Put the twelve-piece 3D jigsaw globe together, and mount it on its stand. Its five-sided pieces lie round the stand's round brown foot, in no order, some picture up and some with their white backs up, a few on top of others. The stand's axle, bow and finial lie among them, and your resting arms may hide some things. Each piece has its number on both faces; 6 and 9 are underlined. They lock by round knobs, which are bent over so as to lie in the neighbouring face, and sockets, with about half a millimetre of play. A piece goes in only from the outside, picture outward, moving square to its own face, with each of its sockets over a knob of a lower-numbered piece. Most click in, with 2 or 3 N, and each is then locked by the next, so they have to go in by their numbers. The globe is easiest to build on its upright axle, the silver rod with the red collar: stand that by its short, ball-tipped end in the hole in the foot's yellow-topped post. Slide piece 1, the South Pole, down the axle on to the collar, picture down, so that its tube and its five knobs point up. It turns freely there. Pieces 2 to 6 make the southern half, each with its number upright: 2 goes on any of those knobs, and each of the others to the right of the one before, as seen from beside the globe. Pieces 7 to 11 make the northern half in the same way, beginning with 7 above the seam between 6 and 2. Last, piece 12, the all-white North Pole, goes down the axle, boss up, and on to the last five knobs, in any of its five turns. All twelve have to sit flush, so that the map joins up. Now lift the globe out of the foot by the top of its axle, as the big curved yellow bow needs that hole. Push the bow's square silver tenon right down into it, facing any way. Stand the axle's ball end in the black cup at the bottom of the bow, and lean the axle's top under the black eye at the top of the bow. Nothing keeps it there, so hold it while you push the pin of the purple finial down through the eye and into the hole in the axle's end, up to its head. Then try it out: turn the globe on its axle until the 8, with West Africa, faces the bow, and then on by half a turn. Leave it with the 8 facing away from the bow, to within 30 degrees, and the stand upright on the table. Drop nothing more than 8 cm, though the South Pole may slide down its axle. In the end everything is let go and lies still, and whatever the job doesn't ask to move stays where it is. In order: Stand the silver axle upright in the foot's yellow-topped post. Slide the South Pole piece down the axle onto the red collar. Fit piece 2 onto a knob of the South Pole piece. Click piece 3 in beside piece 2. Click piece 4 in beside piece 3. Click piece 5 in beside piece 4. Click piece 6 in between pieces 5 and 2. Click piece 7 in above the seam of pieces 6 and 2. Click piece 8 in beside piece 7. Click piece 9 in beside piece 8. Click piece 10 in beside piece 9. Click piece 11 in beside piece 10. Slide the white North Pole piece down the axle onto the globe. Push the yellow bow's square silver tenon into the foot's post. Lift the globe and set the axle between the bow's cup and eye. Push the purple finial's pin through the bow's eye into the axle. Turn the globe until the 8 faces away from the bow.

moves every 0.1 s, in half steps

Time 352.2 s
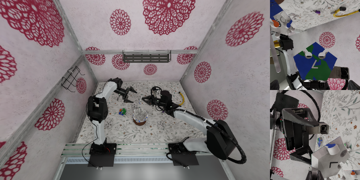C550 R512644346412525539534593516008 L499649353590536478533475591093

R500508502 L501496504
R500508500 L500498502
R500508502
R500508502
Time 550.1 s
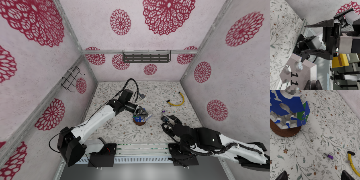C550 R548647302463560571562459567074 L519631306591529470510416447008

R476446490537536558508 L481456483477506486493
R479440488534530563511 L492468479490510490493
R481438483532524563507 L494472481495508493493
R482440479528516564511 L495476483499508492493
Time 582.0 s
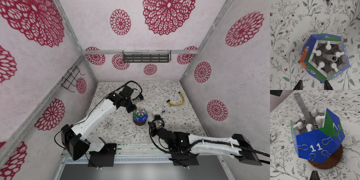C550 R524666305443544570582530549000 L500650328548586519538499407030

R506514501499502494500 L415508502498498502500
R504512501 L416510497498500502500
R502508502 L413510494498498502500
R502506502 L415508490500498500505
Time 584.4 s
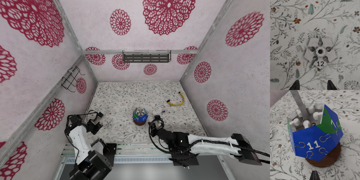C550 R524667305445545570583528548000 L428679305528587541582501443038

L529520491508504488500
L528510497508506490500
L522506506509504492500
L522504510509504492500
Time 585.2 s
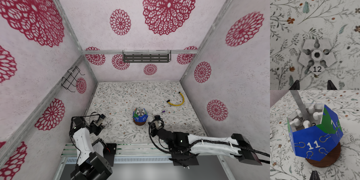C550 R524667305445545570583528548000 L431685305529586543581503441038

L518504509504498491500
L515500505504498491500
L515496503502500491500
L514494501502500491500
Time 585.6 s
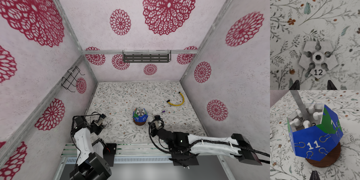C550 R524667305445545570583528548000 L431686306528585544581503442038

L516494499502500491500
L516494497502500491500
L516494497502502491500
L516496497500502492500
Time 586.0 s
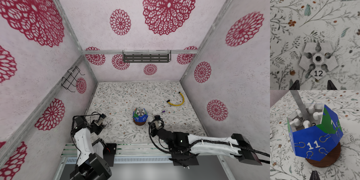C550 R524667305445545570583528548000 L432686307529584545581503442038

L513498495500502492500
L509498496499500494500
L507500497
hold
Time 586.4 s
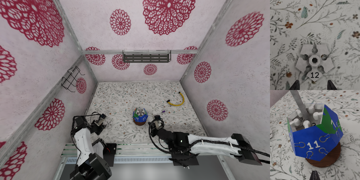C550 R524667305445545570583528548000 L433686306532584545581501442038

hold
hold
hold
L504520509
L509536517498502500500
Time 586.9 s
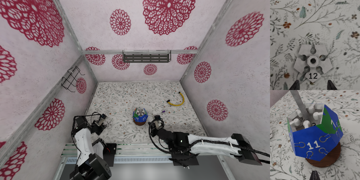C550 R524667305445545570583528548000 L435687306533584544581499441038

L508546523
L497532525
L487524529503494507500
L485518529504494509500
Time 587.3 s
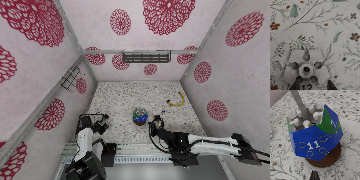C550 R524667305445545570583528548000 L438692308536583542580496440038

L488522525504494509500
L485518519502494510500
L483516519502494510500
L483516519502496512500
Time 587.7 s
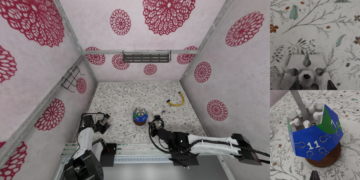C550 R524667305445545570583528548000 L439695310536583542580495440038

L485516517502496510500
L485516515502496512500
L485518515500496510500
L484514513500496510500
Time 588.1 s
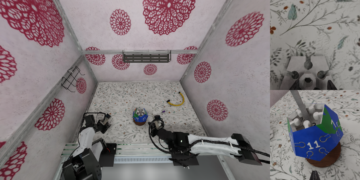C550 R524667305445545570583528548000 L439697311536583542580495440038

L482508514502496510500
L480504512502496512500
L481504510502496512500
L483504507502498510500
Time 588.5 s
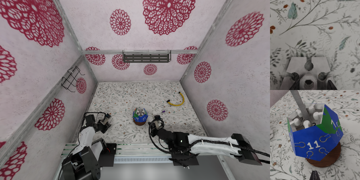C550 R524667305445545570583528548000 L439698311536583542580495441038

L483504507502498510500
L485504505501498508500
L489502504501498508500
L492502501
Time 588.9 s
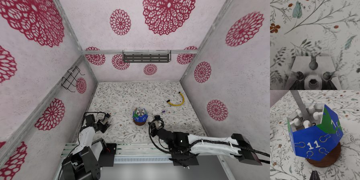C550 R524667305445545570583528548000 L438698312533584543581498441038

L496502501
hold
hold
hold
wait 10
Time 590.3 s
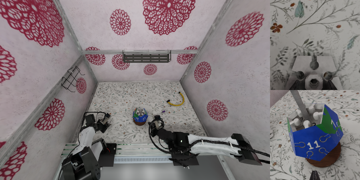C550 R524667305445545570583528548000 L437698312532584543581499442039

hold
hold
L502502498498500498462
L500502498498500498462
L500500498498500498480
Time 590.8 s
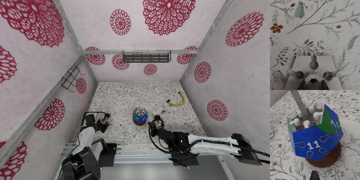C550 R524667305445545570583528548000 L437698312532584543581500442022

L500498498500500500480
L500498498500500500480
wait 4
L502478498
L502456498
L508430513500506500490
L514410532504512501490
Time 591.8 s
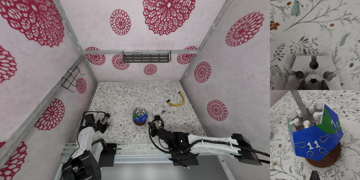C550 R524667305445545570583528548000 L438694311533586539580497441022

L537396556506522501490
L559394564504528501490
L578396567504530499490
L585400563502526500490
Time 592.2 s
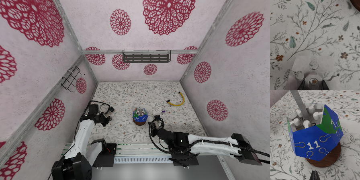C550 R524667305445545570583528548000 L446680318537586534569499428022

L592402554504524497490
L597400549507522497490
L601404540507520497490
L608408531507520495490
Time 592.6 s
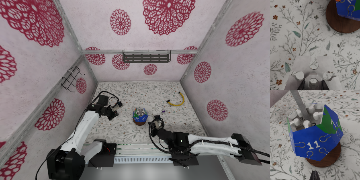C550 R524667305445545570583528548000 L464667323542587524553497415022

L612408520507520495490
L614408513507518493490
L605416507507514493490
L590428501507512493490
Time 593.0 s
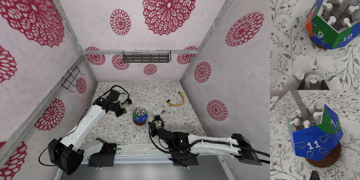C550 R524667305445545570583528548000 L479657323545587518541497409022

L573440500507508493490
L558448503507504493490
L550452505508504490490
L546454508510502490490
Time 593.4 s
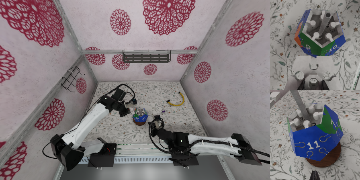C550 R524667305445545570583528548000 L488652320545588514536496407022

L544454508510504490490
L542454508510504488490
L539456511510502488490
L537460511510502488490
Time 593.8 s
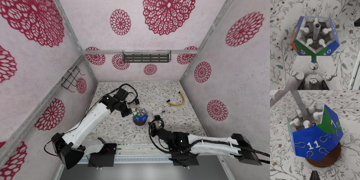C550 R524667305445545570583528548000 L492650318546588512533496406022

L537460511510502488490
L537460511510502488490
L535458512512502488490
L531460514512502488490
